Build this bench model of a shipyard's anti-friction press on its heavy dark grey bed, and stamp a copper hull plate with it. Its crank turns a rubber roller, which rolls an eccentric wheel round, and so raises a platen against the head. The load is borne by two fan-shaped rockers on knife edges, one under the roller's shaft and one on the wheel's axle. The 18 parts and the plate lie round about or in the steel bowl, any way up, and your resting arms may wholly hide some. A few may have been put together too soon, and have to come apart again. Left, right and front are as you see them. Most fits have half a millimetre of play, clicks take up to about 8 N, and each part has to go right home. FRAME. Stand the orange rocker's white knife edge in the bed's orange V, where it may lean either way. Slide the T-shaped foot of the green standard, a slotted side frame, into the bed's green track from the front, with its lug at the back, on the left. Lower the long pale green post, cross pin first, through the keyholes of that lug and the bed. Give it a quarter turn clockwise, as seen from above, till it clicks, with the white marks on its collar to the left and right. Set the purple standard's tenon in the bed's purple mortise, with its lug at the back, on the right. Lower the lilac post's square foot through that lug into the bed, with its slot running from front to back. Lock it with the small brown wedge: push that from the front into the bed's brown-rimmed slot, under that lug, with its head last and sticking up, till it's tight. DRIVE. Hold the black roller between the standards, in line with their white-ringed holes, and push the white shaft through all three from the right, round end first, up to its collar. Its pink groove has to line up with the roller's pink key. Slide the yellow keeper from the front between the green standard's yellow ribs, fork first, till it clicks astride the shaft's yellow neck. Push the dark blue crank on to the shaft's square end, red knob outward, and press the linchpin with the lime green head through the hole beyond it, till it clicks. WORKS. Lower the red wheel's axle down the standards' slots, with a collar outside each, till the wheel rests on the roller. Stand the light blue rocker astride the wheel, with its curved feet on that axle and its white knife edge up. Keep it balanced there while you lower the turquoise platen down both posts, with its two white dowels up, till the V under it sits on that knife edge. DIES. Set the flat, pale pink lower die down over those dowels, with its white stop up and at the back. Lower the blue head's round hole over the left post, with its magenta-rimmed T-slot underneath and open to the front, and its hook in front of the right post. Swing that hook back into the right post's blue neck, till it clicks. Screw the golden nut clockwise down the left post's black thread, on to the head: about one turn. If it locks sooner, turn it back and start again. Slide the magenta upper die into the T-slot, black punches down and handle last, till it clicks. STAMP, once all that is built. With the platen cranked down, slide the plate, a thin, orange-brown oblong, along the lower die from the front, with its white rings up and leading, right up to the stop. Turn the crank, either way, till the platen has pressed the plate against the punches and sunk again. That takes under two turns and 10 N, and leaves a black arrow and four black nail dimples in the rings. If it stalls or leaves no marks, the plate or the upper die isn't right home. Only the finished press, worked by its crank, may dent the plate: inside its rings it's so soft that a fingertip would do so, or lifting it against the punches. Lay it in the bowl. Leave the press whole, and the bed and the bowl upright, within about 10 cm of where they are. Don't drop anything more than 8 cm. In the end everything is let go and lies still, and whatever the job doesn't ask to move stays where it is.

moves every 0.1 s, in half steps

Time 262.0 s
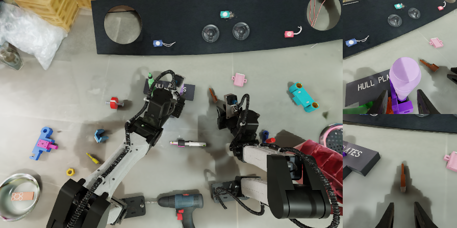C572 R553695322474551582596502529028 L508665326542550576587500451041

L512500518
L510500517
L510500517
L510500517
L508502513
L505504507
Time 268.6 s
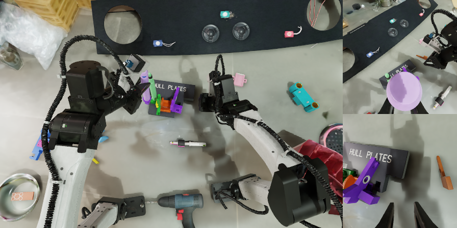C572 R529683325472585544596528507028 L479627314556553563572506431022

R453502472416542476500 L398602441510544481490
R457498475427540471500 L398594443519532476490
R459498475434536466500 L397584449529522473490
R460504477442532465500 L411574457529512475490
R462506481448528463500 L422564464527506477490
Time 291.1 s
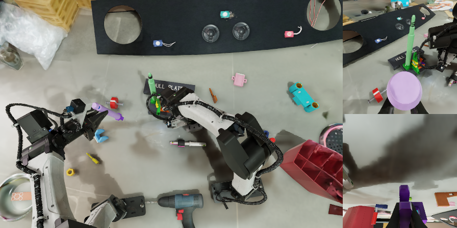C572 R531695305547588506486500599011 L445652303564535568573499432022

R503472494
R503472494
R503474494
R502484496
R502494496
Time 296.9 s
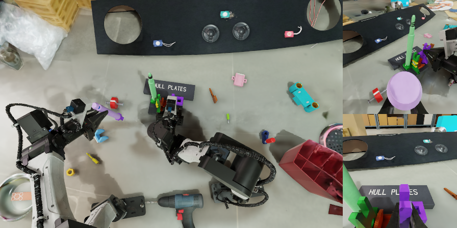C572 R502679324514516598599501486011 L445652303564535568573499432022

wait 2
R504504500
R508506503498502498490
R506506503
R506506503
R506506501
R506506503
R506506501
R506506501
R504506500
R502506500
R502506500
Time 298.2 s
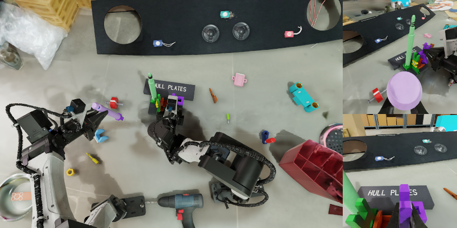C572 R502679324515516598599501485011 L445652303564535568573499432022

R502506498
R500504498
hold
hold
hold
hold
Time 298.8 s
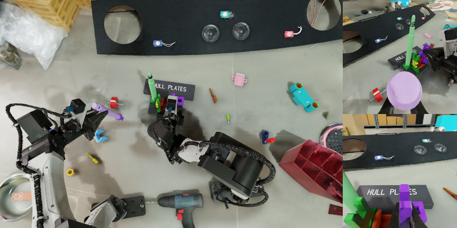C572 R502679324515517597599500485011 L445652303564535568573499432022

hold
R496502498
R492504497500498502490
R492506497
R494506499
R494508499
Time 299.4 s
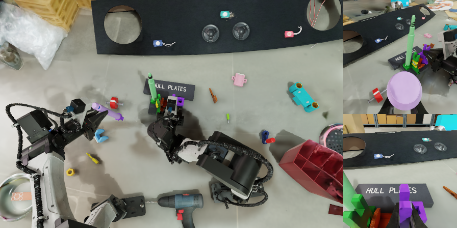C572 R503681324515517597599499484011 L445652303564535568573499432022

R494508499
R494506499
R494510499
R494518499500496500490
R494526499496496498490
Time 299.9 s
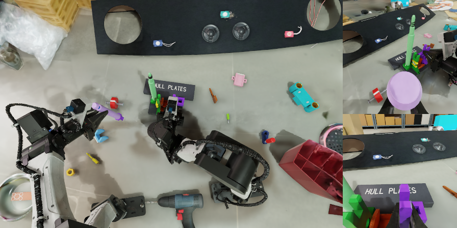C572 R503681324517516597598501483011 L445652303564535568573499432022

R492534497495494495490
R493542495493492491490
R495546493489490489490
R495552491488488486490
R495552491486488484490
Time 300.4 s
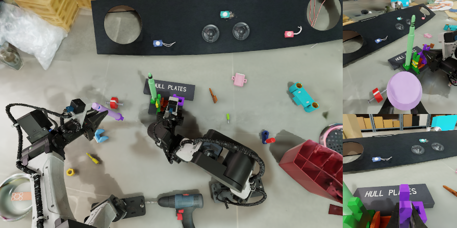C572 R503681325519514597598504481011 L445652303564535568573499432022

R495552491486488484490
R495552491484488482490
R495552491484488482490
R495550491484488482490
R495550491484488484490
R495548491484488484490
R495548491484488484490
R495548491484488484490
R495548491484488484490
R495548491484488484490
R495548491484488484490
R495548491484488484490
R495548491484488484490
R500500500500500500490
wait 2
R498504500
R492508497495494493490
R489510495491490489490
R489510495489488489490
R487508494488486486490
R491498495489488489490
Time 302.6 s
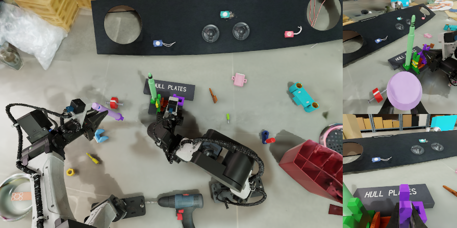C572 R503681325519514597598504481011 L445652303564535568573499432022

R495488495491490491490
R497488496493490493490
R497488496495492495490
R496490498496492498490
R496490498498494498490
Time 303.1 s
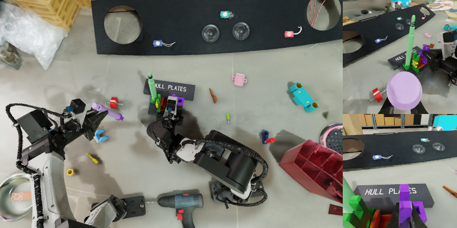C572 R503681325517516597598501482011 L445652303564535568573499432022

R496488498498494498490
R495490495496492498490
R496490498498494498490
R498492498
R500492498
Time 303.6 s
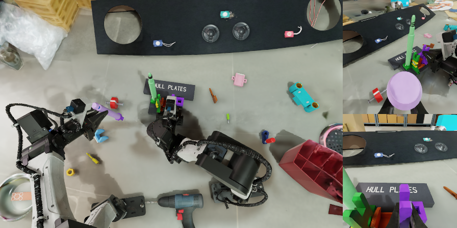C572 R502681324515518597599498485011 L445652303564535568573499432022

R502492498
R502492500
R500492500
R500492500
R500492502
R500492500
R500492502
R500492500
R500492502
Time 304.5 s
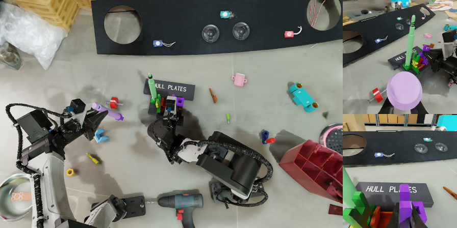C572 R502681324514518597599497486011 L445652303564535568573499432022

R500492502
R500494502
R500494500
R500496500
hold
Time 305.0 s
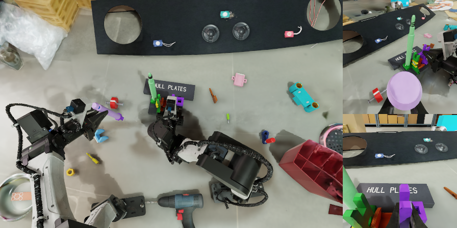C572 R502681324514517597599499486011 L445652303564535568573499432022

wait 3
R498496498502502502490
R496496498502502504490
R494498497
R494502497
R494506499
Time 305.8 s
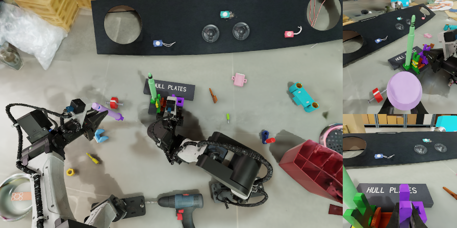C572 R502680324515517597599499485011 L445652303564535568573499432022

R496508502
R496512502
R496516500
R496518500
R496520500
R498520500
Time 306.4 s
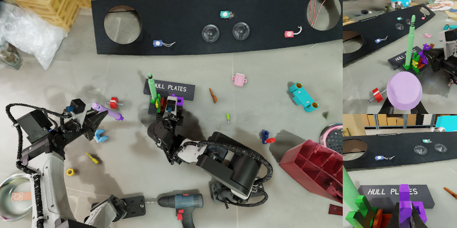C572 R502679324515516598599501485011 L445652303564535568573499432022

R498522500
R498522500
R498522500
R498520500
R498514500
R498506500
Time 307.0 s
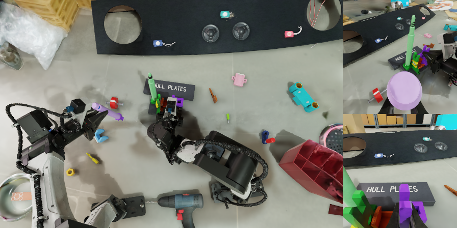C572 R502682324515517597599500485011 L445652303564535568573499432022

hold
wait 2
R498508500498500498490
R498514500497498496490
R498522500497498496490
R498530498495498493490
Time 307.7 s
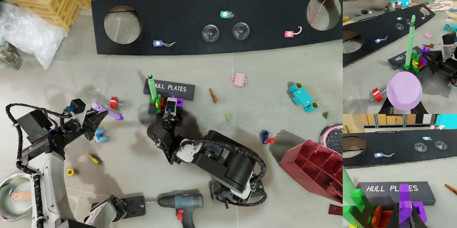C572 R502683324515517597599501484011 L445652303564535568573499432022

R500534498493496491490
R500532496491496489490
R503530494490494487490
R503534494488494484490
R503534494490494485490
R503534494490494487490
R503534494490494487490
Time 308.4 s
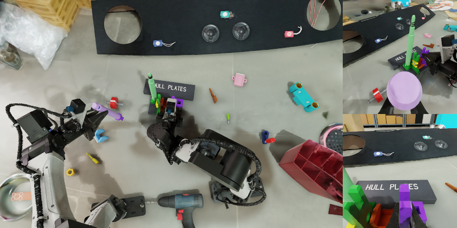C572 R502685324516517597599500484011 L445652303564535568573499432022

R503534494488494486490
R503534494488494486490
R503534494488494486490
R503534494488494486490
R503532494490494487490
R503530494490494487490
R503530494490496487490
R505528495489496489490
R505528495489496489490
R505530495489496489490
R505530495489496489490
R505528495491496489490
R505528495489496489490
R505530495489496489490
R503518494493498491490
R502508496497500496490
R502502498498500498490
R500496498500502500490
R500496498500502500521
R500496498500500500521
R498496500500500502516
R496478502507502509500
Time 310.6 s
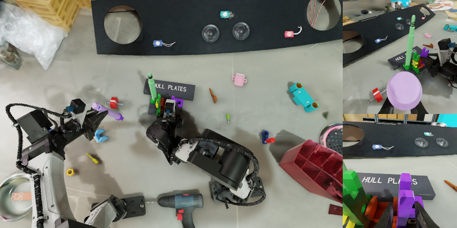C572 R502689323516520597599493485030 L445652303564535568573500432022

R496470503508502513500
R496466503510502513500
R499468490509506511500
R503472474509508509500
R501468456507508509500
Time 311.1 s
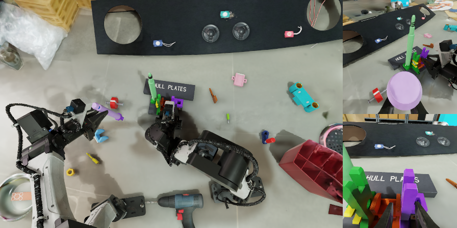C572 R501689321514521597599495487030 L445652303564535568573500432022

R507464442507510505500
R506458450507508507500
R507456463509508507500
R514466482507510505500
R519472492508510503500
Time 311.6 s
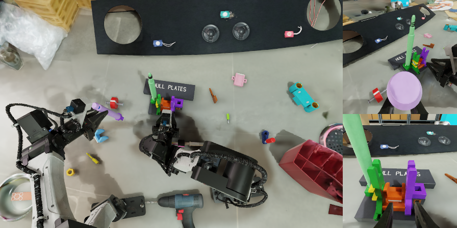C572 R498686313512520597599498488030 L445652303564535568573500432022

R520472498508510501500
R518472500508510501500
R516470500508510503500
R516470500508508503500
R512474499506508503500
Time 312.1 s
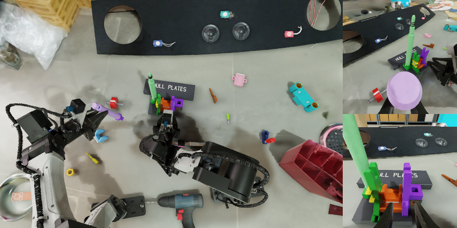C572 R499685313514519597599499486030 L445652303564535568573500432022

R510482499504506502500
R506494501
hold
hold
hold
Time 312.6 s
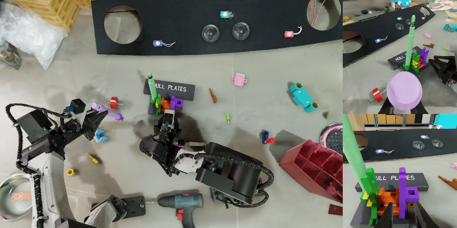C572 R500683313516517597599499484030 L445652303564535568573500432022

hold
R497504490486484484500
R499508478472468468500
R514502465453450454500
R527504457441436442500
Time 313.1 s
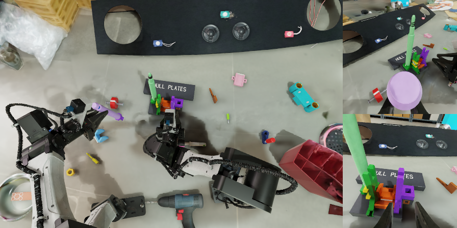C572 R502679310507526596599488496030 L445652303564535568573500432022

R539506458433428439529 L506486487492500497490
R549514464427426439529 L513474473485498492490
R549522466424422442515 L534438470478498495490
R541524461419416450500 L552406470475500503490
R527502463423408470500 L576394487472500515490
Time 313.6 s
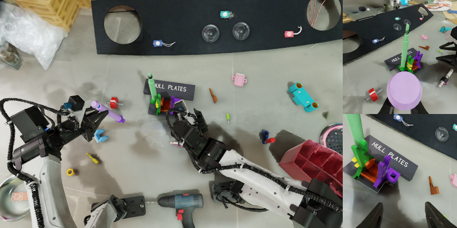C572 R516674308488561578588470537058 L450642301565539566572496431022

R514478467427404489500 L595404499467500520490
R511456475444400515500 L607428517465492522490
R506442483455398535500 L603444533469484524490
R513432494479404554500 L605454551479474520490
R513416506502408569500 L602462571488466517490
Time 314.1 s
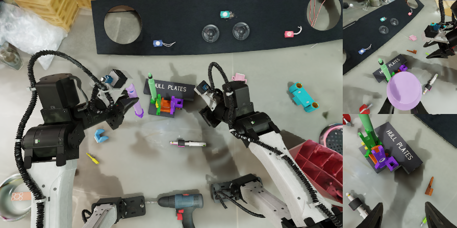C572 R531664313458576549570493571058 L478623303563554555566500425022

R523422513523420575500 L604470585497458508490
R532422518539430579500 L608462602512452499490
R534426516546446572500 L609462612524448489490
R537428515549460562500 L612460620531448478490
R525436509541474547500 L594492622531450474490
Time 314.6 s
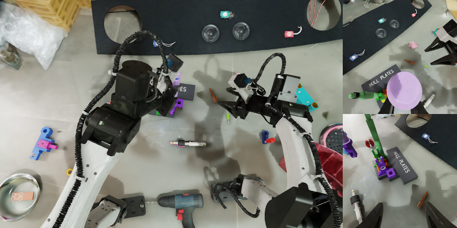C572 R547658318427550546556505583058 L506625314556555562575500433022

R519446506532484534500 L578526620529452473490
R503456504523486525500 L530562600522460483490
R496466503518486520500 L496580584515470492490
R490472503516486518500 L476558564515476496490
R489474505514486518500 L478534552517480494490
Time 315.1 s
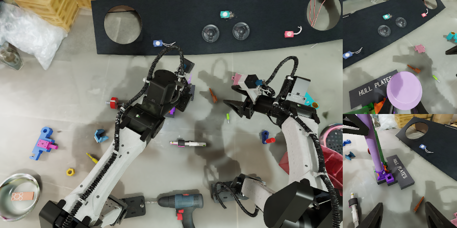C572 R549655318423542548554502584058 L513644323550554568582497442022

R489476505512488516500 L483522544519482494490
R491476505512488516500 L489526537517486494490
R491476505510490513500 L488524535515486496490
R494476503511492511500 L486520533512488497490
R494478501509494509500 L480510534512486497490
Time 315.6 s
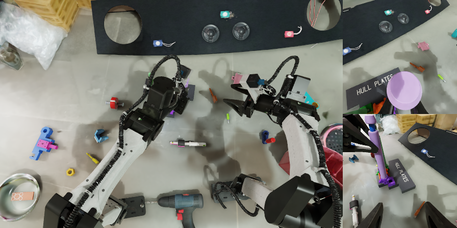C572 R548653319419537547551502586058 L512652324549554569583498444022

R494486499505496507500 L476506533510486499490
R498492500 L480500532510486499490
L484496530512488499490
L489494527512490499490
L489494527512490499490
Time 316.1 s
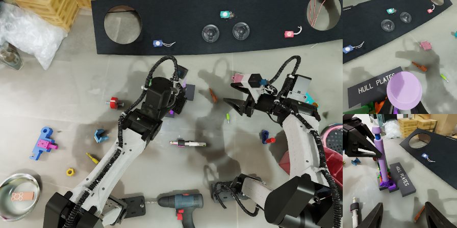C572 R548651319418533546549501587058 L510653325548554570583497445022

L491494527512490499490
L491492527512490499490
L491494525510490499490
L494494519508492499490
L494492513506494499490
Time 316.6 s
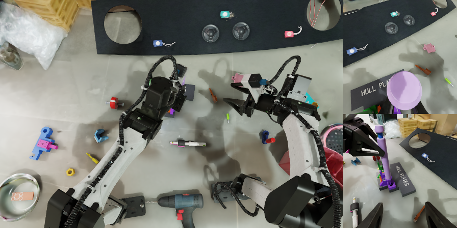C572 R548651319418533546549501587059 L509653327546551573585499447022

L497494506
L500496502
hold
hold
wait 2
L502502498498498498490
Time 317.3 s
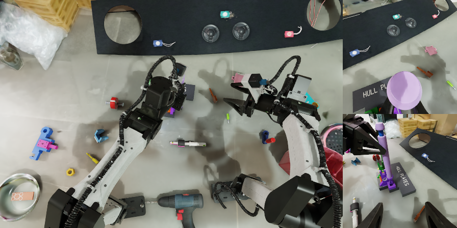C572 R548651319418533546549501587059 L509652328545549575586500449022

L504502497
L504504497
L502502498
hold
hold
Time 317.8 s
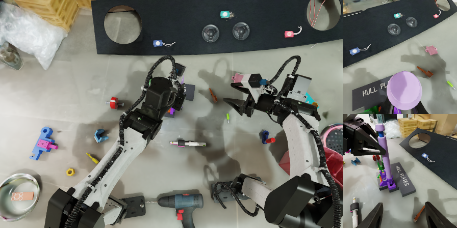C572 R548651319418533546549501587059 L508653328544550575587499450022

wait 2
L502500500
hold
L504504500
L504504498
L502504498
L504504498
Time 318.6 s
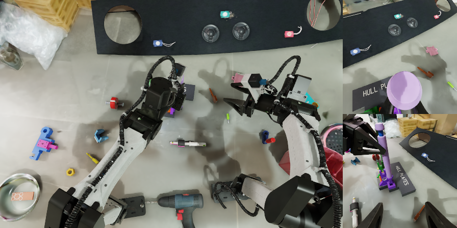C572 R548652319418534546550501587059 L508653328544549575587499450022

L504502498
L504502498
L504502498
L504502498
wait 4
R481508474497492492500 L500494496498500502490
R462516447496482485500 L501488492494500503490
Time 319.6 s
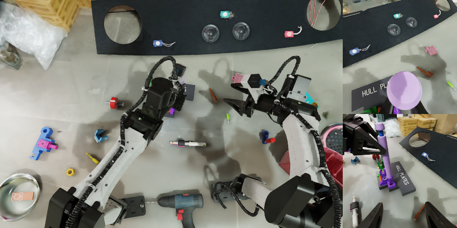C572 R548653318418535545549502587059 L509653328544550575587499450022

R435512407499462472479 L505474491494498503490
R414502377505444460479 L507458491492498503490
R409488372513432457488 L516436488494502503490
R418484381519426460500 L520430482491506505490
R426494398518424466500 L525414479493524507490
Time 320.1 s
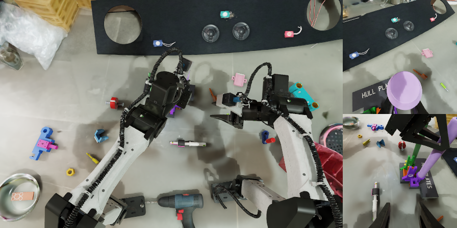C572 R532652301416552518513488598038 L513643327545550574586499449022

R431504409516424470500 L529406477493542509490
R436516428511432477500 L523406444505568509490
R440524444508440483500 L519414408515590506490
R454524460501456490500 L497460375524600503490
R465520472499468494500 L489474356537604496490
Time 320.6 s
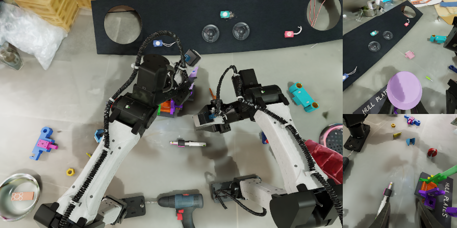C572 R519654291422561489473482594038 L515630320568547556561504421022

R482510480498482496500 L483496343546604487490
R490504483498490498500 L484506347553602480490
R496498485498494500500 L481516357558596473490
R496498485 L475520360561590465490
R496496485 L472524368555576464490
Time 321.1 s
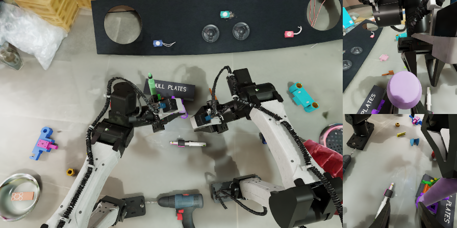C572 R518656291423562486469482593038 L509643297592532524519517403022

R496496485 L469524375547562465490
R497498488 L474510400533542474490
R499498490 L477502423521526480490
R499498494 L486484448514518486490
R498498496 L492480463509514489490
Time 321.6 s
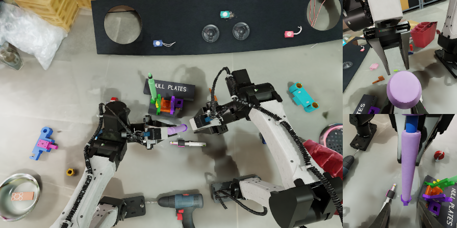C572 R517656289423562484467483593038 L504650285597520512506528404022

L495478471507514491490
L495480473503512492490
L495482473501512492490
L495482473501510492490
L497484475499510494490
